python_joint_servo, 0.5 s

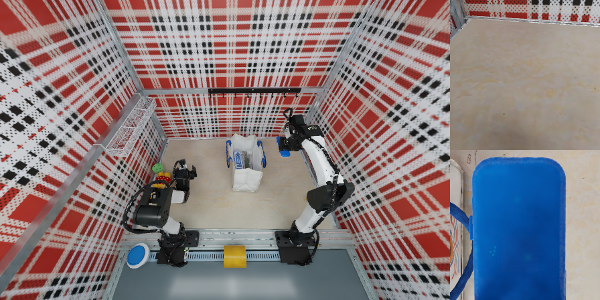R joints 6 101 114 -76 4 7, 404 -275 284, 45 -3 -89, -4 -100 1, 52. L joints -4 89 21 49 -15 -2, 388 321 108, 93 19 -32, 19 -98 -3, 91. Camera -122 58 895, 64 0 -77, 0 -100 -1
right.servo_j([0.102, 1.767, 1.984, -1.331, 0.072, 0.124])
right.gripper.move(0.052)
left.servo_j([-0.068, 1.562, 0.363, 0.863, -0.264, -0.044])
left.gripper.move(0.091)

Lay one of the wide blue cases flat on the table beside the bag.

right.servo_j([-0.031, 1.665, 1.676, -1.085, -0.026, -0.027])
right.gripper.move(0.041)
